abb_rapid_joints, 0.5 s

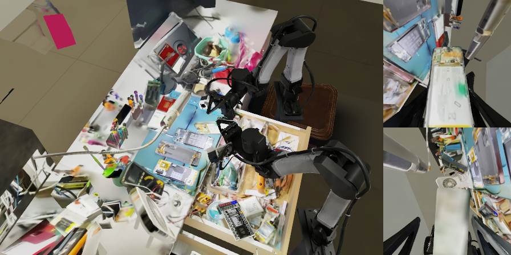R joints 22 98 29 63 -29 106, 357 -73 160, 61 79 -8, -30 13 -95, 90. L joints -41 96 42 38 15 -100, 323 -31 165, 53 -81 -25, 33 -8 94, 69. Camera 428 667 1140, 1 -59 -81, -100 -1 0
T_ROB_R: MoveAbsJ [22.2,97.8,28.8,63.2,-29.1,105.7], vmax, fine, tool0;
T_ROB_R: g_MoveTo 90.3;
T_ROB_L: MoveAbsJ [-41.4,95.8,42.3,37.7,15.2,-99.6], vmax, fine, tool0;
T_ROB_L: g_MoveTo 69.0;

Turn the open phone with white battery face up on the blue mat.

T_ROB_R: MoveAbsJ [13.1,77.1,25.8,59.2,-36.5,100.3], vmax, fine, tool0;
T_ROB_R: g_MoveTo 91.8;
T_ROB_L: MoveAbsJ [-41.2,96.3,44.7,32.1,15.1,-91.5], vmax, fine, tool0;
T_ROB_L: g_MoveTo 58.2;
